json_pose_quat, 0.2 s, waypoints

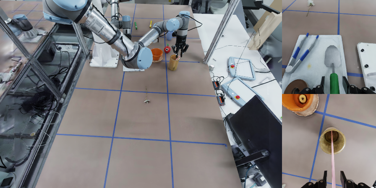R 674 -159 198, 6 -25 -97, 97 23 0, 35. L 219 30 55, 5 -57 -82, -100 -10 1, 46. Camera 410 -1123 1006, -3 57 -82, 100 5 0
{"right": {"position": [0.674, -0.159, 0.198], "rotation": [0.102, 0.615, 0.778, -0.080], "gripper": 0.035}, "left": {"position": [0.219, 0.030, 0.055], "rotation": [0.203, 0.708, -0.640, 0.220], "gripper": 0.046}}

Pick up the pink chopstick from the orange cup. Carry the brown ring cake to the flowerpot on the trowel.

{"right": {"position": [0.674, -0.163, 0.191], "rotation": [0.102, 0.616, 0.777, -0.081], "gripper": 0.032}, "left": {"position": [0.219, 0.029, 0.050], "rotation": [0.203, 0.707, -0.640, 0.220], "gripper": 0.042}}
